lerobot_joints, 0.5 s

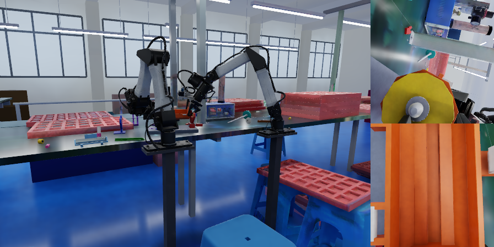R joints 49 110 81 -27 -1 -29, 323 59 107, 35 43 -83, 93 -27 25, 68. L joints 13 102 37 29 75 -66, 359 226 119, 43 -89 -16, 24 -6 97, 37. Camera -882 649 288, 89 -42 -18, -43 -90 0
{"right_j1.pos": 48.5, "right_j2.pos": 110.4, "right_j3.pos": 81.2, "right_j4.pos": -27.0, "right_j5.pos": -1.4, "right_j6.pos": -29.0, "right_grip.pos": 72, "left_j1.pos": 12.8, "left_j2.pos": 102.1, "left_j3.pos": 37.5, "left_j4.pos": 29.0, "left_j5.pos": 74.6, "left_j6.pos": -66.1, "left_grip.pos": 39}

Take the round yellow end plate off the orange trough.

{"right_j1.pos": 48.4, "right_j2.pos": 110.5, "right_j3.pos": 81.2, "right_j4.pos": -27.0, "right_j5.pos": -1.4, "right_j6.pos": -29.0, "right_grip.pos": 30, "left_j1.pos": 12.0, "left_j2.pos": 104.3, "left_j3.pos": 37.1, "left_j4.pos": 32.3, "left_j5.pos": 70.9, "left_j6.pos": -67.5, "left_grip.pos": 40}
